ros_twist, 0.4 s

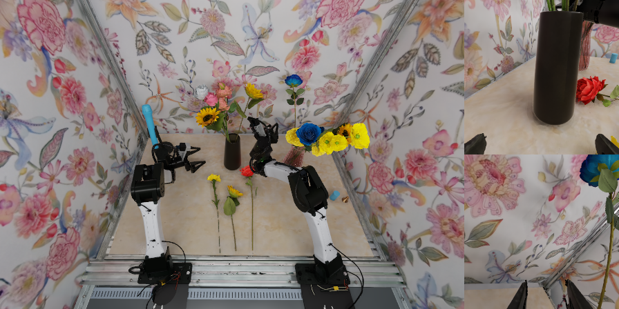R 580 -146 249, 85 -49 17, -48 -61 63, 38. L 503 211 112, 37 -93 0, -93 -37 2, 93. Camera -117 55 881, 63 -1 -77, 0 -100 1

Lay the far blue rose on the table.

right_twist: {linear: {x: -0.017, y: -0.055, z: 0.075}, angular: {x: 0.01, y: -0.12, z: -0.33}}
right_gripper: {position: 0.036}
left_twist: {linear: {x: 0.000, y: 0.000, z: 0.000}, angular: {x: 0.00, y: 0.00, z: 0.00}}
left_gripper: {position: 0.093}
